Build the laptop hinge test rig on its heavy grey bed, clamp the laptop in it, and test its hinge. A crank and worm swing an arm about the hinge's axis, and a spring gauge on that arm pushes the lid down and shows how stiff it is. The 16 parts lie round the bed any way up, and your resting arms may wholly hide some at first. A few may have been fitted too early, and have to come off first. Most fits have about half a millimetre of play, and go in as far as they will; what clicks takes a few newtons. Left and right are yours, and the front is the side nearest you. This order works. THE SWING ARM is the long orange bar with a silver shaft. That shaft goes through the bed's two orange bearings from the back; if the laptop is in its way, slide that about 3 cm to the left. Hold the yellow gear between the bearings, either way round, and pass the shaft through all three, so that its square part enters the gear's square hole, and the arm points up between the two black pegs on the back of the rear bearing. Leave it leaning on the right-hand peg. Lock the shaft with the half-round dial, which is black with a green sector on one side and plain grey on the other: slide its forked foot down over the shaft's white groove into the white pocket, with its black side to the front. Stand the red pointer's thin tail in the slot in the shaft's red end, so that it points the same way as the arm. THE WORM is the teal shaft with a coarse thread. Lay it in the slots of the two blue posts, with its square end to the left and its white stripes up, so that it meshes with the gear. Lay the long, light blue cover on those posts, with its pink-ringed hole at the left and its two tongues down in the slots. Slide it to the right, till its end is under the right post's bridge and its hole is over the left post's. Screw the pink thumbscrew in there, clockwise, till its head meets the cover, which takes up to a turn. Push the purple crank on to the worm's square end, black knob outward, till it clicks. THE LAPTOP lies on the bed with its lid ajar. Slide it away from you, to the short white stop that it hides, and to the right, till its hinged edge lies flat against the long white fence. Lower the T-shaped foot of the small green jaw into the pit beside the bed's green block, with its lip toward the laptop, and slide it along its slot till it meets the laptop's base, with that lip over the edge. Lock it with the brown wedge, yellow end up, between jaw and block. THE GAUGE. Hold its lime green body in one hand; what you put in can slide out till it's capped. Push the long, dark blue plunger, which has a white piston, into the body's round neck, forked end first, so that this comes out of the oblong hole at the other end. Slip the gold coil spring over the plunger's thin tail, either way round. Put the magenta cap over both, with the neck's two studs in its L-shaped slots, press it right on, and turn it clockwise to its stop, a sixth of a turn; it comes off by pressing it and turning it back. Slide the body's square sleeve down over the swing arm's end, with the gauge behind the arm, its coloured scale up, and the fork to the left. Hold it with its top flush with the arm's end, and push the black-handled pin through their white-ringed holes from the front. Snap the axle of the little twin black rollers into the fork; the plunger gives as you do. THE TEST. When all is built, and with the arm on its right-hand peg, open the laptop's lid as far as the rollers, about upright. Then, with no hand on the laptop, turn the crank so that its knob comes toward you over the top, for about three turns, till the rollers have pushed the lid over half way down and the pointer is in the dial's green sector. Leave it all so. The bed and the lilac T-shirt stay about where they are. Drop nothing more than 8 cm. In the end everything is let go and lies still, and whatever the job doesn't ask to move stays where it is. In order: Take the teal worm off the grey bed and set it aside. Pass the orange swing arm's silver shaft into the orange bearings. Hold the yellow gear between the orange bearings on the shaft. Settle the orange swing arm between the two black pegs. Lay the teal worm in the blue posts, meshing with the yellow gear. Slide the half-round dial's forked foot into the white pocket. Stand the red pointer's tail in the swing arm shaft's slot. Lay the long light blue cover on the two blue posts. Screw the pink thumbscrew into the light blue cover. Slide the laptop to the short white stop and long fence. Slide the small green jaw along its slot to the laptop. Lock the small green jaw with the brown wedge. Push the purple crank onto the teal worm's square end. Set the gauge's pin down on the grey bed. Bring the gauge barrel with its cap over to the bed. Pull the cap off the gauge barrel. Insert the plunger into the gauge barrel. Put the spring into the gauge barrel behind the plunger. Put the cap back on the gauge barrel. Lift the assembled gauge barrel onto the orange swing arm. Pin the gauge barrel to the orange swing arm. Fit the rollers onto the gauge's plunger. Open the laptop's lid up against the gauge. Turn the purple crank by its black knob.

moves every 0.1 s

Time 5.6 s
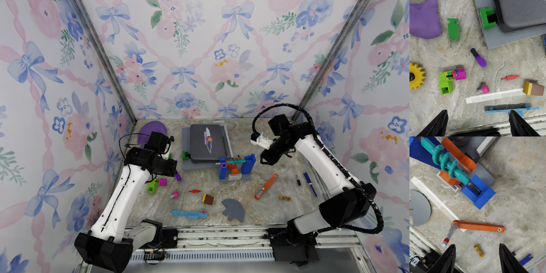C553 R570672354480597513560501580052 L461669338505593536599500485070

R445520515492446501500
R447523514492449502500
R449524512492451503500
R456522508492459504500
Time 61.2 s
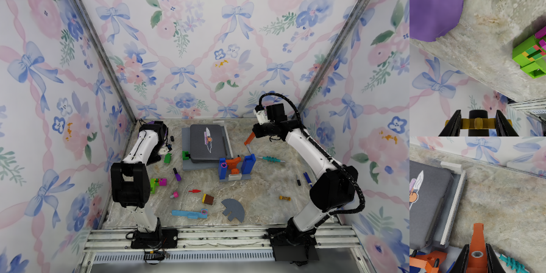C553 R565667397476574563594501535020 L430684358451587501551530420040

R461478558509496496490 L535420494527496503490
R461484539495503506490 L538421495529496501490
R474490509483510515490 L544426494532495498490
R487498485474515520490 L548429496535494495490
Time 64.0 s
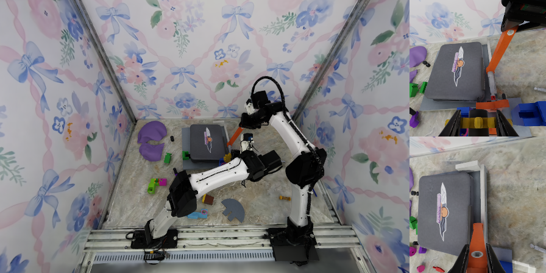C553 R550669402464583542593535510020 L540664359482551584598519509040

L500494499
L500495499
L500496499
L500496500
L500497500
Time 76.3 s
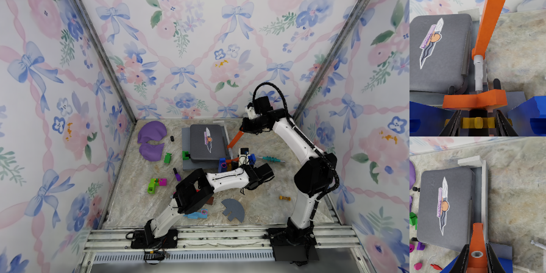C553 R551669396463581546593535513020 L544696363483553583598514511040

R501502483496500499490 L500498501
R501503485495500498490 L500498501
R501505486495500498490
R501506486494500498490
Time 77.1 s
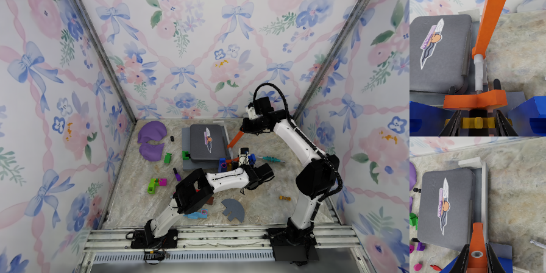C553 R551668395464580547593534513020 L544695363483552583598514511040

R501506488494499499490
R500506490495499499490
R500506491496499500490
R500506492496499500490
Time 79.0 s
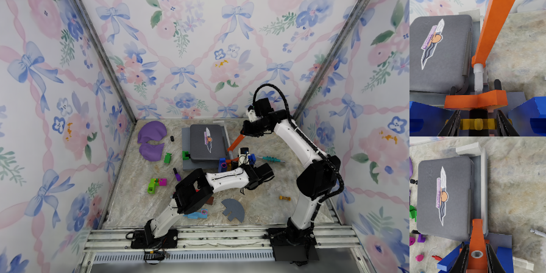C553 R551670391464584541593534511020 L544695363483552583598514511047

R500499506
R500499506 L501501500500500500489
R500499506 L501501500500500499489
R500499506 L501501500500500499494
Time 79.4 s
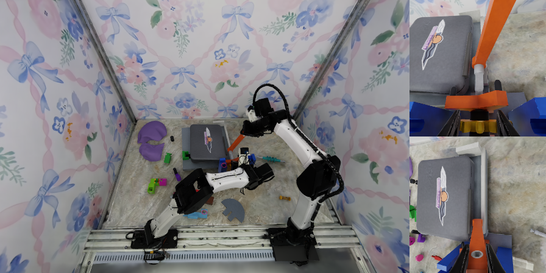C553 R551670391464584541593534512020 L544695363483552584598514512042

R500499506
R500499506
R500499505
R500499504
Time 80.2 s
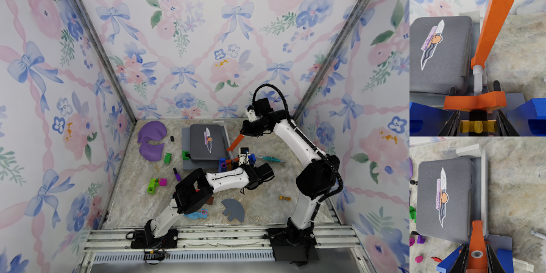C553 R551670391464584542593534512020 L544695363483552584598514512042

R500498501
R500498501
R500498501
R500498500
R501498499
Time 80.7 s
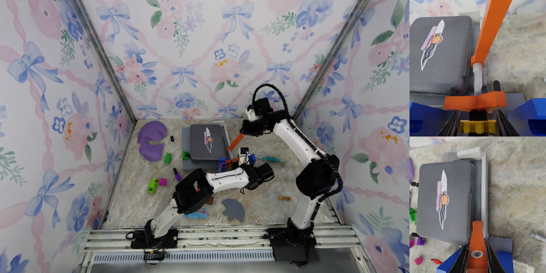C553 R551670393464583543593534512020 L544695363483552584598514512042

R501499498
R501499497
R500499497
R501499497
R501499497
R501499497
R501499497
R501499497
R501499497
R501500497
R501499497
R501500497
R501500497
R501500497
R501499498
R502500501
R503499504498501500490
R501500500
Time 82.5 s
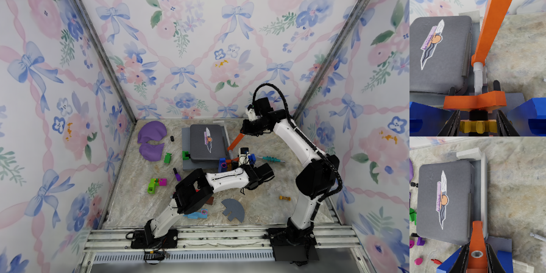C553 R551669393465583543593534512020 L544695363483552584598513512042

R498501496499499501490
R498501493
R499501490
R499499489
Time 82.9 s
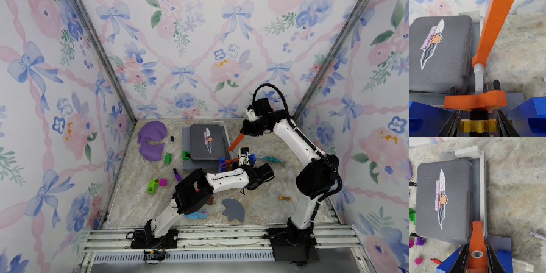C553 R551670392465584542594534511020 L544695363483552584598514512042

R500499487
R500499487
R500498487
R500498486
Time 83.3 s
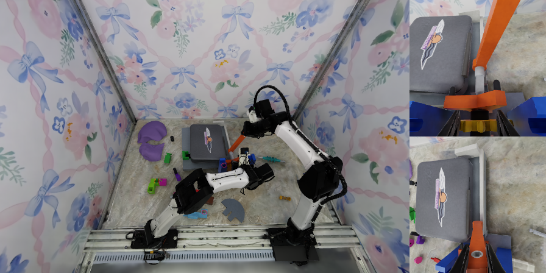C553 R552670390465583543593534511020 L544695363483552584598514512042

R499499484
R498498486
R498499489
R497498492
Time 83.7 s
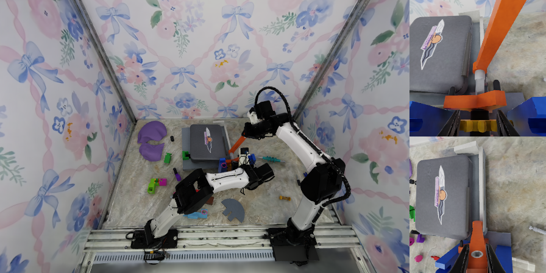C553 R552670388465583543593534510020 L544695363483552584598514512042

R497498492
R497498492
R497498492
R497498493
R498498495
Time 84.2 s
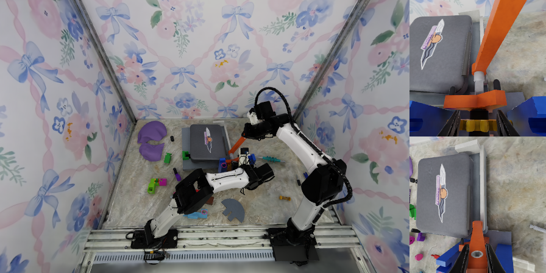C553 R552670387465583543593534511020 L544695363483552584598514512042

R499499497
hold
R498501500
R498501501
R498501498
R498501495
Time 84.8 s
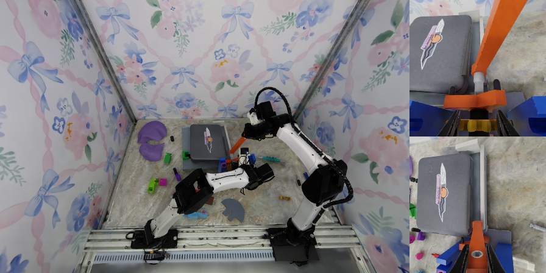C553 R552669386465583543593534511020 L544695363483552584598514511042

R499501493
R499501491
R499502489
R499502487
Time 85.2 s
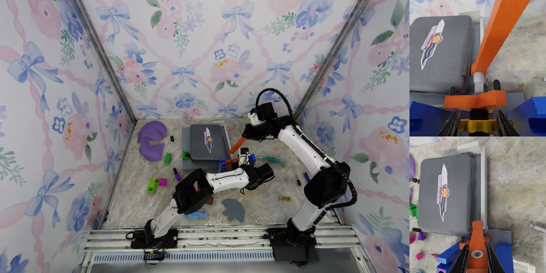C553 R552669385464582545593535512020 L544695363483552584598514512042

R499503485
R499504484496499499490
R499505482496499499490
R499505480495499499490
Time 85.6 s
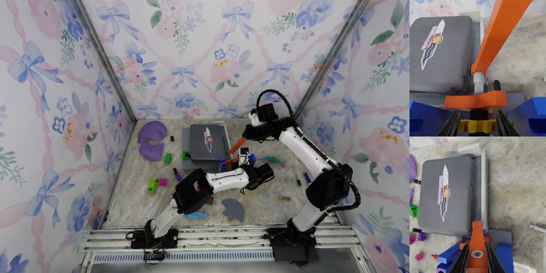C553 R553668385464580547593535512020 L544695363483552584598514512042

R499505480495499499490
R499505481494499499490
R499505481494498499490
R499505481493498499490
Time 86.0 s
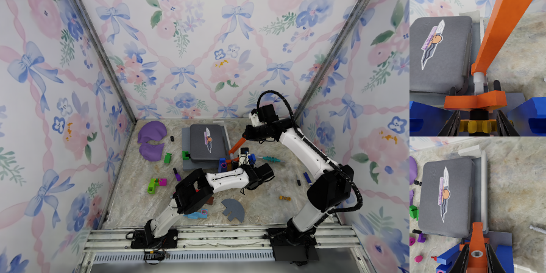C553 R553668385464580548593535512020 L544695363483552584598514512042

R499505481493498499490
R499505480493498499490
R499505481493498499490
R499505480493498499490
R498507499491498498490
R496509518488498497490
R487506514489497492490
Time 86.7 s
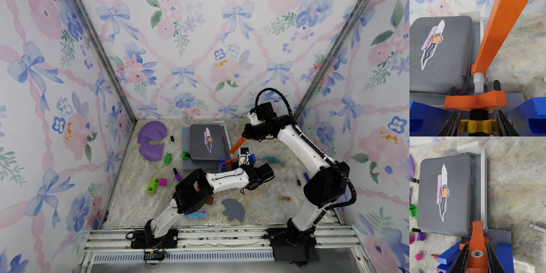C553 R552669387465584543594533511020 L544695363483552584598514512042

R481503506493498488490
R484499496499499489490
R488499494500499491490
R501503496498501500490
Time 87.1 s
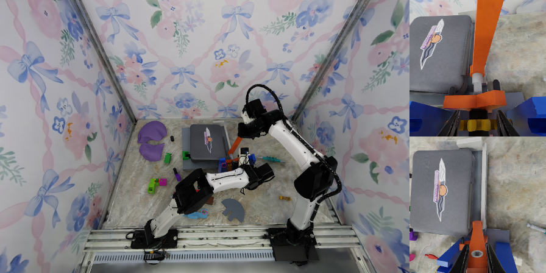C553 R547669386473587542596523514020 L544695363483552584598513512042

R511506496497502506490
R520509495496502512490
R523511494495502517490
R521513493494501517490
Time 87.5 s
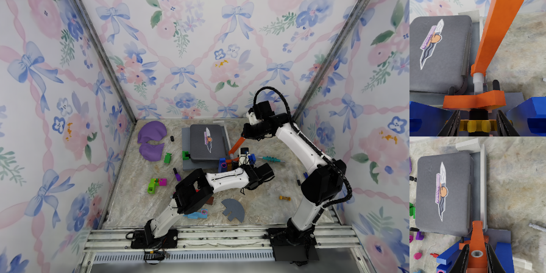C553 R552670386464583543593534511020 L544695363483552584598513512042

R517513491494499515490
R506509488495497509490
R497507486495497503490
R488503484495497494490
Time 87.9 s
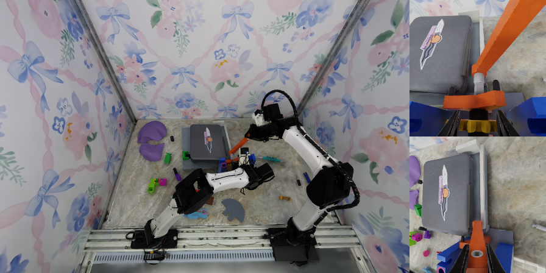C553 R556670386458580543590542510020 L544695363483552584598513512042

R482500482496497488490
R485501483495497489490
R491505486494498493490
R496508487492498498490
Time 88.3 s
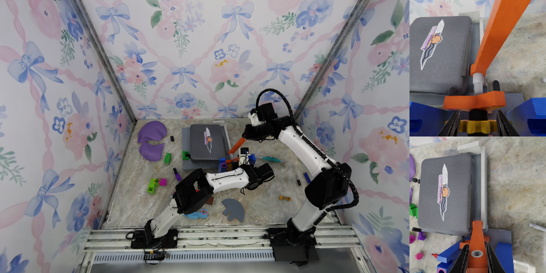C553 R552669385464582545593534512020 L544695363483552584598513512042

R497508488493498499490
R497507488493498499490
R497508488493498499490
R497508488492498498490
R497508487492498498490
R497509501491498498490
R496510516491498499490
R496511510491498499490
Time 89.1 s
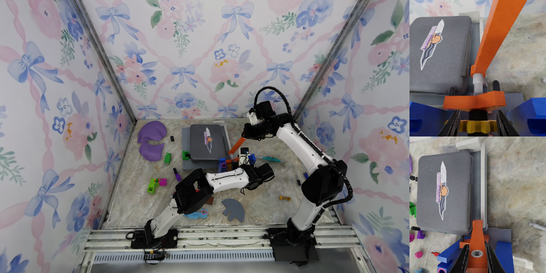C553 R551669386465584541594533511020 L544695363483552584598513512042

R496509503494498500490
R498507496497499501490
R499507493497499501490
R500507491497500501490
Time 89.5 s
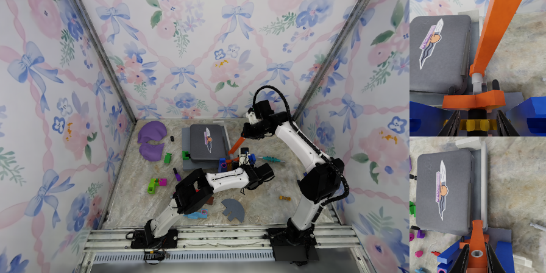C553 R551669386465585540594533512020 L544695363483552584599513511042

R500507489496499501490
R500508487495499500490
R500508485495499500490
R500509483494499500490
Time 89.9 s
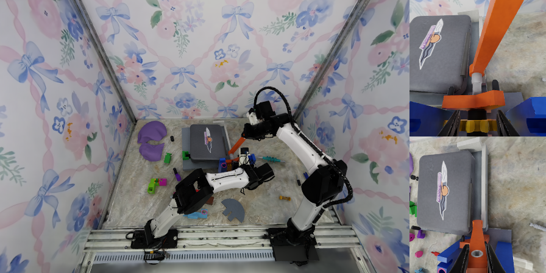C553 R552669385464583542593534512020 L544695363484552584599513511042

R500509481494499500490
R499510482493499499490
R499510483493499499490
R499511484492499499490
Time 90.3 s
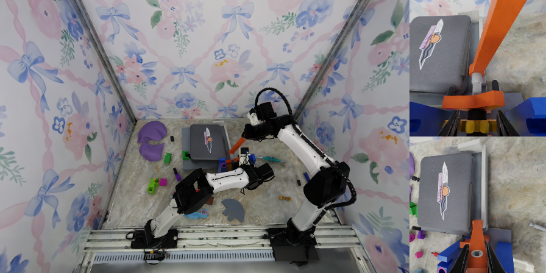C553 R552669385464583544593534512020 L545695363484552584599513511042

R499511484492499499490
R498511484492499499490
R498511484492499499490
R498511485492499499490
R498510486492499499490
R499512499492499500490
R499513512492500500490
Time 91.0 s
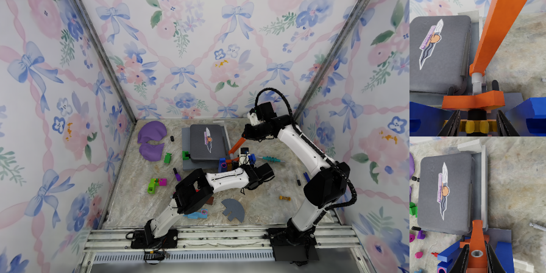C553 R552669385465583543593533512020 L545695363484552584599513512042

R490510508493499495490
R482508502494498490490
R483506497497499489490
R487506495497499491490
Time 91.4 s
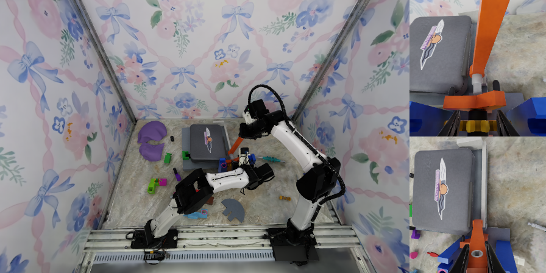C553 R548668385472587541596525513020 L544695363483552584598513512042

R500510495496501499490
R509512496495501506490
R517515495494501512490
R522518494493501517490
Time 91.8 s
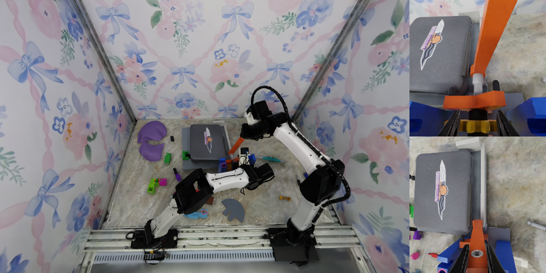C553 R551668385467584543595531511020 L544695363483552584598513512042

R519519493493499517490
R516519491493499515490
R507515489493499508490
R498512486493498502490
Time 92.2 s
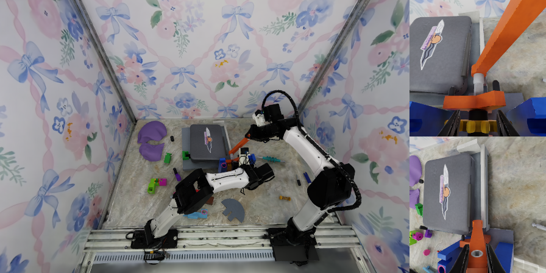C553 R556670385457579543590543510020 L544695363483552584598513512042

R488508483494497494490
R482505480494497488490
R483506481494497489490
R489508482492497492490
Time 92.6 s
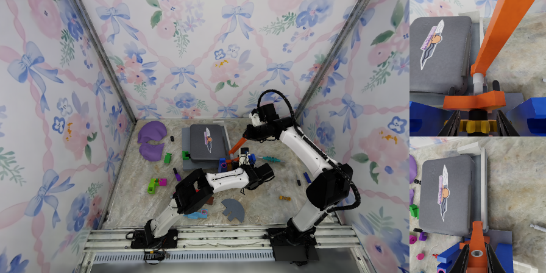C553 R553669385463581546593536511020 L544695363483552584598513512042

R494511482490497497490
R496511482490497498490
R496512482490497498490
R496512482490497498490
R496512482490497498490
R496512482490497498490
R495513501489497498490
R494514519487497497490
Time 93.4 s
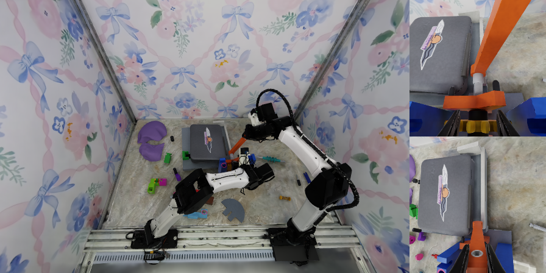C553 R552669385465583544593534511020 L544695363483552584598513512042

R485512514489497492490
R480508505493497489490
R482504497498497489490
R486505495499498491490
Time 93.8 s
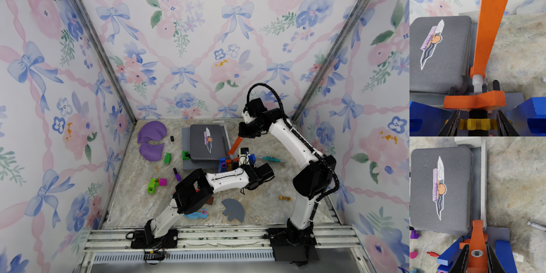C553 R547669386473588539596524513020 L544695363483552584598513512042

R499509497497500500490
R509512498495502506490
R518515497494502512490
R522517496494502517490
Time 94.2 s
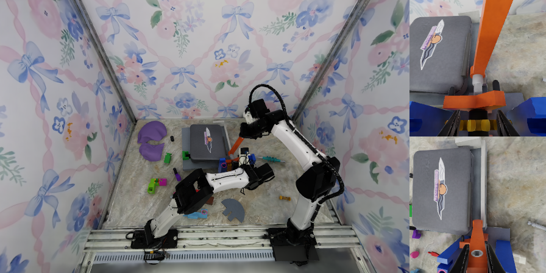C553 R550669386468586540595530512020 L544695363483552584598513512042

R520518495494501517490
R516518493494499516490
R505514491495497508490
R496511489495496502490
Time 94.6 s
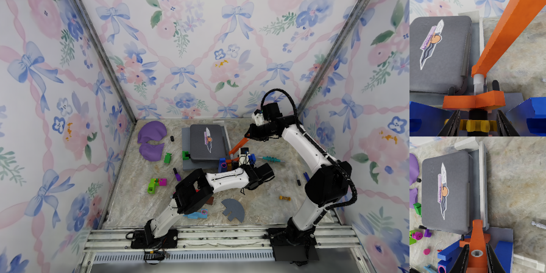C553 R556671386458581540590543509020 L544695363483552584598513512042

R487508487495496494490
R480505484495496488490
R482506485495497489490
R489510487493498493490
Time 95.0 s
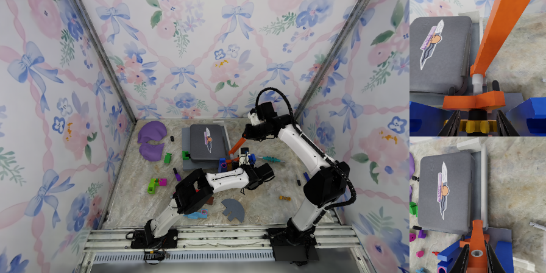C553 R552669385464583543593534512020 L544695363483552584598513512042

R495513488492498498490
R496513489491498499490
R495513489491498499490
R495513488491498499490
R495513488491498499490
R496513489491498499490
R496514501491498499490
R496515513491499499490
